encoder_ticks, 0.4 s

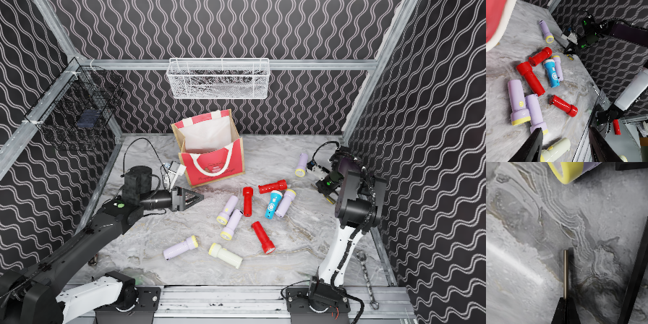R joints -17 121 85 -48 -11 -54, 410 -398 17, 16 14 -98, 62 -79 -1, 4. L joints -19 65 43 -10 48 -25, 257 82 227, 29 -89 -36, -53 -46 71, 48. Camera -124 -64 893, 62 0 -79, 0 -100 0
1855,3421,3021,1506,1927,1430,4,1828,2786,2536,1935,2599,1768,48

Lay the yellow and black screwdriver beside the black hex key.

1853,3422,3026,1500,1922,1429,0,1828,2786,2536,1935,2599,1768,48
